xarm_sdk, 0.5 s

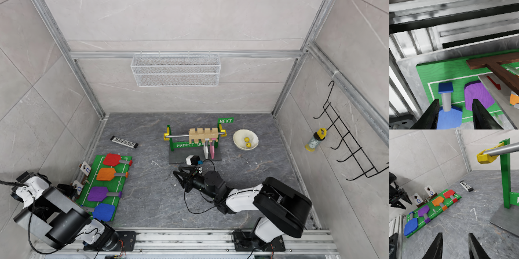R 239 29 165, 53 84 -10, 76 -53 -37, 32. L 139 490 79, 15 -2 -99, 98 -16 15, 42. Camera -128 -44 890, 64 0 -77, 0 -100 0
right.set_servo_cartesian([239.2, 28.6, 165.0, -105.6, -67.4, -18.0])
right.set_gripper_position(292)
left.set_servo_cartesian([139.1, 489.6, 78.9, 171.2, -0.1, 80.9])
left.set_gripper_position(375)

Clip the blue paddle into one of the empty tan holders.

right.set_servo_cartesian([239.1, 28.6, 164.9, -105.6, -67.4, -17.9])
right.set_gripper_position(285)
left.set_servo_cartesian([123.3, 481.1, 73.0, 174.0, 2.4, 81.3])
left.set_gripper_position(383)
